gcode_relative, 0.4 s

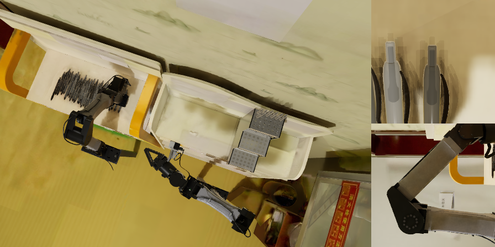R 95 24 336, 38 93 0, 0 0 -100, 45. L 300 309 14, 13 0 -99, 3 -100 0, 15. Camera 112 -140 1508, 13 5 -99, 36 -93 0

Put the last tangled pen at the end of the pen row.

T1 G91 G1 X0.0 Y0.0 Z0.0 A0.0 B0.0 C0.0 S45.3
T2 G91 G1 X2.9 Y2.0 Z36.0 A0.0 B-0.2 C0.0 S15.0
